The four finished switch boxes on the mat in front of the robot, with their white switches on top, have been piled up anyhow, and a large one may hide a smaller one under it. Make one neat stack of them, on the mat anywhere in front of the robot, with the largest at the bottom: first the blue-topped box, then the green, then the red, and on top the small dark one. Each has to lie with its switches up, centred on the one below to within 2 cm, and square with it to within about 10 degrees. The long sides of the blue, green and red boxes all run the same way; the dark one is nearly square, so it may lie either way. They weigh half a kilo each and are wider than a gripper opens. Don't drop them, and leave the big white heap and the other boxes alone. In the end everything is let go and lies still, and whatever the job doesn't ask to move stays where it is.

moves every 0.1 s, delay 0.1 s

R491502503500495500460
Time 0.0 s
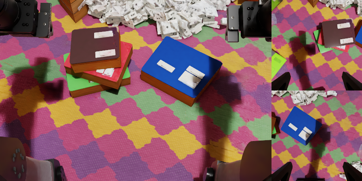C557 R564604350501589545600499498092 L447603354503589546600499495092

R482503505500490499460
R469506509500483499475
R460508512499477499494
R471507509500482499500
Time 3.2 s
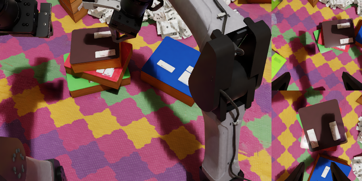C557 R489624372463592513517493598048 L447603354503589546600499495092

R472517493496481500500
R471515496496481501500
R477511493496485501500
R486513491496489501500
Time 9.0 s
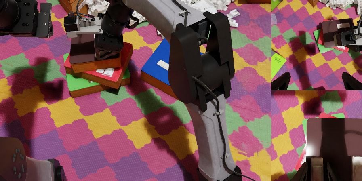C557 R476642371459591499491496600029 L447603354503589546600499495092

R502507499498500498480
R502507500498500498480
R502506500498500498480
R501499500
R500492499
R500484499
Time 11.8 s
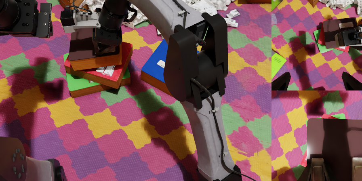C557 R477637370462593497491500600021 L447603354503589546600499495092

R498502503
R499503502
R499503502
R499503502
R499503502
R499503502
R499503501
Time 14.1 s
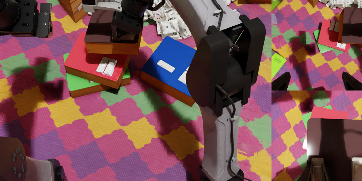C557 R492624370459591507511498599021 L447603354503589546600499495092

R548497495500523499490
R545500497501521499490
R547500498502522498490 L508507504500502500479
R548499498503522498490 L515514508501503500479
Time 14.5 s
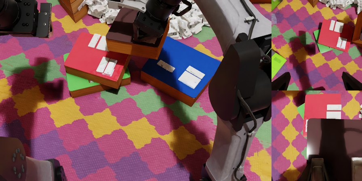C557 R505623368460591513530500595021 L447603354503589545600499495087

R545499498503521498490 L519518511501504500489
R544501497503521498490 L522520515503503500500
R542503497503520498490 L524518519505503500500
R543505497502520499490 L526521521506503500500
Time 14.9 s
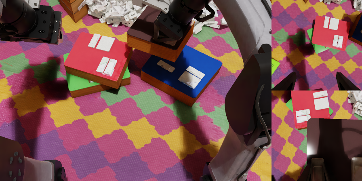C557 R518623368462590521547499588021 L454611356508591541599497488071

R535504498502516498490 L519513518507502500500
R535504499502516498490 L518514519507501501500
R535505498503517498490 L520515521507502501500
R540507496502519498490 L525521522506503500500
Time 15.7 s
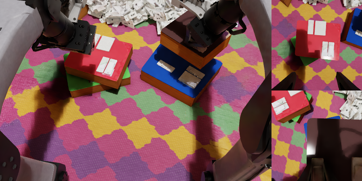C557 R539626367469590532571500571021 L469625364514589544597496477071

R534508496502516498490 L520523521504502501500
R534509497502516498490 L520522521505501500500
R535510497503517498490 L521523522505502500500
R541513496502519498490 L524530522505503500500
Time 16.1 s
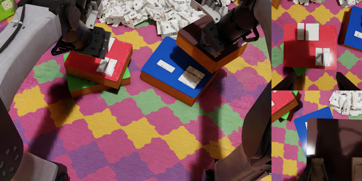C557 R549628367473589536580500560021 L477634368516589544596497471071

R534510496502516498490 L519525519504502500500
R535512497502516498490 L513526516504500500500
R538514497503517497490 L508527515505499500500
R544518496502520498490 L506533512504499500500
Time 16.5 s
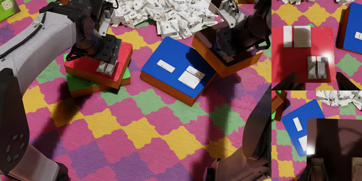C557 R559632366478589540588501548021 L482643372518588543595497468071

R546521496502521498490 L504525510503499500500
R545522497503521498490 L503511510504498500500
R544525497502520497490 L503500510505498500500
R534519498502515497490 L502499508504498500500
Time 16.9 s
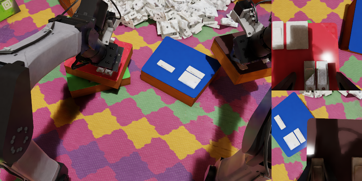C557 R572638365485589543595502530021 L483651373518588544594497467071

R532522499502515497490 L501500505503499501500
R533529500501515497490 L500501504
R537538498500517498490 L500502503
R531533498499514498490 L500502501
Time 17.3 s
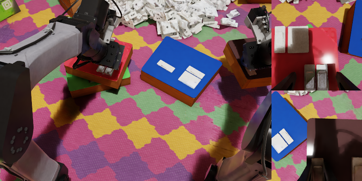C557 R580643364490588547598501519021 L484650374518587546595498468071

R527537499499512498490
R522538500499510497490
R520540500499509497490
R518538498499509498490
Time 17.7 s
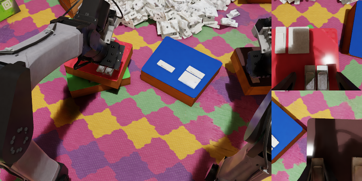C557 R586652364493587548599502511021 L484650375517587547595498468071

R517531498499508497490
R515525498499507497490
R513523499499506496490
R511523498499506497490
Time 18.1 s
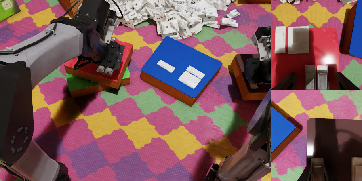C557 R588658365495587548600502508021 L484650375517587547595499468071

R509524495498506497490
R509524494497506498490
R509523494497505498490
R509523495497505498490
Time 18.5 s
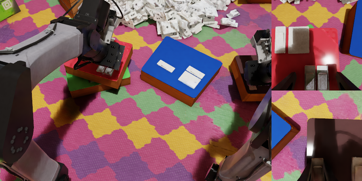C557 R588661365495587549600501507021 L484650375517587547595499468071

R508520494497505498490
R508518493497505498490
R507515493497505498490
R507515493497505498490
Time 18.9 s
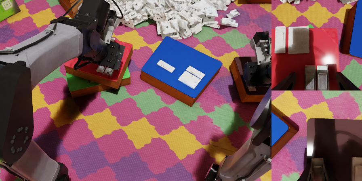C557 R589663366495587549600501507021 L484650375517587547595499468071

R507515493497505498490
R507515492497505498490
R506513493497505498490
R505508495498504499490
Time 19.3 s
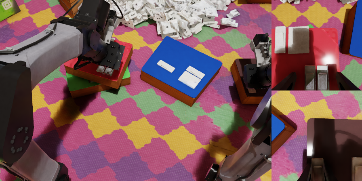C557 R589665364497587548600500506021 L484650375517587547595499468071

R504502499
R502501500
hold
hold
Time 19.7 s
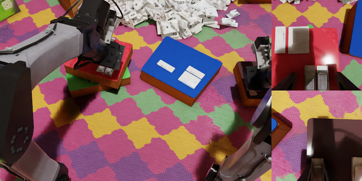C557 R591666364499588548600499503021 L484650375517587547595499468071

hold
hold
R499501500500499500514 L500506500499500500500
R499503500500499500508 L500512500498500501500
R499492500500499500512 L500515501
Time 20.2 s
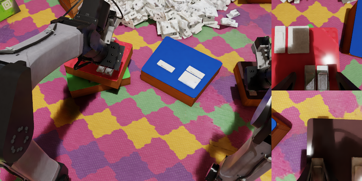C557 R591666365500587549600498502026 L484652374517587546595498468071

R495486494497500502500 L501514502
R493487491495500503500 L501507504
R492481491495499503512 L501507502
R491481488495499504512 L500507499
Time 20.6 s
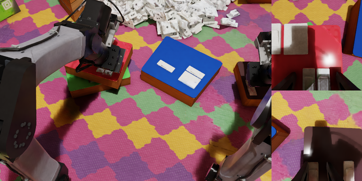C557 R593663367502585552600496502037 L484654375517587546595499468071

R490482487494499504506 L499507498
R489485486494500504500 L499507498
R489488485493500505500 L499507497
R489490485493500505500 L499507497
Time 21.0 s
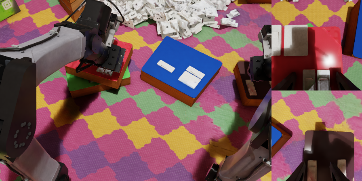C557 R593657368503585553600495502045 L484654375517587547595499468071

R489490486493500505500 L499507497
R490490486494500504500 L499507496
R490489486494500504500 L499507496
R490492486494500504500 L499507496
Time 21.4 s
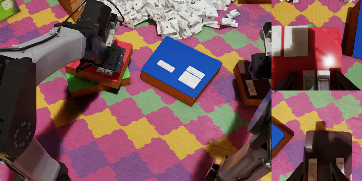C557 R593655367503585552600496502045 L484654376517586548595499468071

R490494487494500504500 L499507496
R490497486494500504500 L499506496
R490498486494500504500 L499507496
R491497487494500504500 L499506496
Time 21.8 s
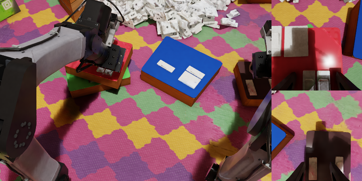C557 R593654367502585552600496502045 L484654376517586548595499468071

R491497487495500504500 L499506496
R491498488495500503500 L499507496
R492501489495500503500 L499507496
R493504491495500503500 L499507496
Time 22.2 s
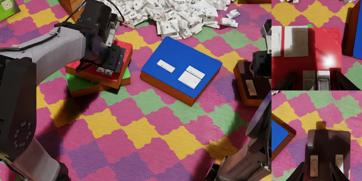C557 R592652366502586551600497502045 L484654376517586548595499468071

R495505494496500503500 L499506496
R497504496 L499506496
R499502499 L499507496
L499506496
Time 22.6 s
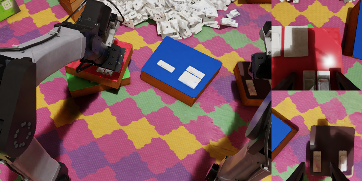C557 R591652364500588548600499503045 L484654376517586548595499468071

L499507496
R501502501 L499506496
R500502501 L499507496
R500502501 L499506496
R500502501 L499506496
R500502501 L498507496497500501500
R500502501 L499506496
R501502501 L499506496497500501500
R501502500 L499507496497500501460
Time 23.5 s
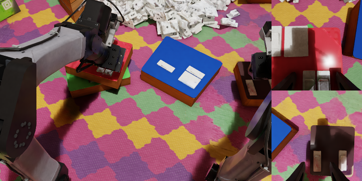C557 R591652364500588548600499503045 L484654376517586548595499468071

R501502501 L499506496497500501460
R500502501 L498507494497500501460
L498507494496500501460
L498507494496500501460
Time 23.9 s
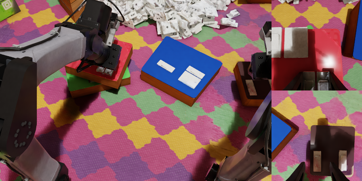C557 R591652364499588548600499502045 L484654376517586548595499468046

L498507494496500501460
L498499494496500501490
L497491494496500501490
L497483494496500501490
L498475495497500501490
L498476495
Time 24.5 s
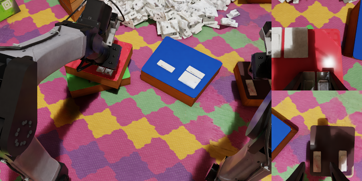C557 R591653364500588548600499502045 L484654376516587547595499468046

L499477497
L500478500
L500477502
L500477502503499498490
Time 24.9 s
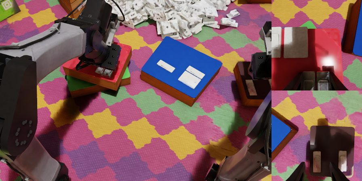C557 R591652364500588548600499502045 L484654374515589544595499468046

L501477502503499498490
L501479502503500498490
L501480505504500498490
L502481507506500498490
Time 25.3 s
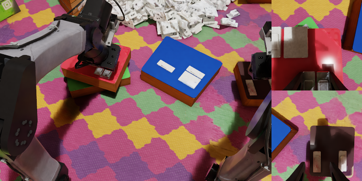C557 R591653364500588548600499502045 L483653373514591540595499468046

L503482509507500497490
L504483510508500497490
L504484513508500497490
L504487513507500498490
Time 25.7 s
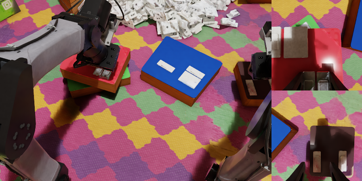C557 R591653364500588548600499502045 L483651371514591540595498469046

L504491512506500498490
L504493511505500498490
L503495509505500499490
L502496507504500499490
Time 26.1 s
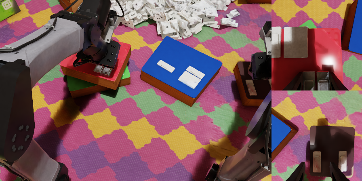C557 R591653364500588548600499502045 L483649373515589542595498469046

L501497505
L500499503
hold
hold
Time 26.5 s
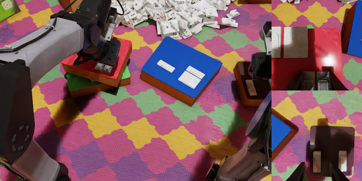C557 R591653364500588548600499502045 L484649374516588545595498469046

hold
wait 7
R486501501 L487497502
R472501503499498500500 L475492506499501501490
R460501504498498499500 L464491509
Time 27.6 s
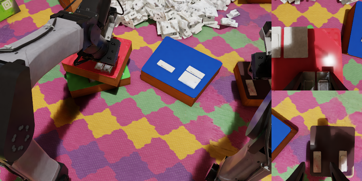C557 R590653364499588547600500502045 L483648375516588545595498469046

R454496504499497498500 L458491510499504501490
R457490504500499497500 L460494508498506501490
R473488502502501497500 L476499501496508501490
R474490502501502498500 L478502500495509501490
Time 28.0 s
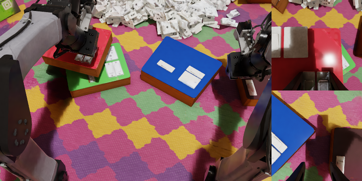C557 R574655366496590544600501509045 L468644380513586549597500474046

R469493500500502498500 L476505501494510500490
R460494502500500498500 L470508503494510499490
R469493500 L475512502493507500490
R473492500500502498500 L476515502493508500490
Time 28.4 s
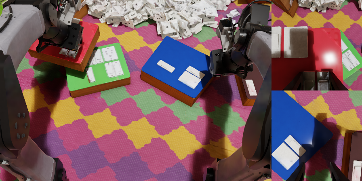C557 R562655367495591542599501512045 L457641383513585551596502472046

R470492500500502498500 L477516502492509498490
R461492502500500498500 L472515505492510497490
R471492501 L477514504493508498490
R474491502500502498500 L477514503493508498490
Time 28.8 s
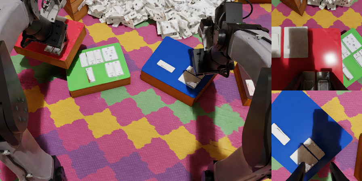C557 R550655368494591541599500514045 L446641386513586550595503470046

R472491503500502498500 L479515502493509497490
R462491505499500498500 L474515505493509495490
R471492505 L480516502494508495490
R474493505498502498500 L481517500493507495490
